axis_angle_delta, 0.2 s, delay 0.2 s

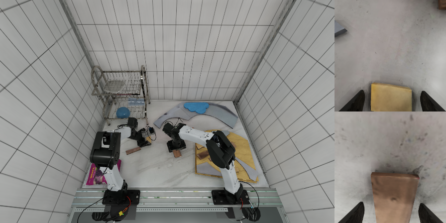R 273 -11 18, 0 1 -100, 28 -96 -1, 67. L 346 181 18, 17 -59 -79, -96 -28 0, 75. Camera -115 49 892, 64 0 -77, 0 -100 0

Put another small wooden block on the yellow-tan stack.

right position: -0.1 -0.3 -0.7; rotation: -0.97 -0.24 0.04 0.4; gripper: 6.6
left position: 0.2 0.0 -0.6; rotation: 0.79 0.47 0.39 0.1; gripper: 7.6
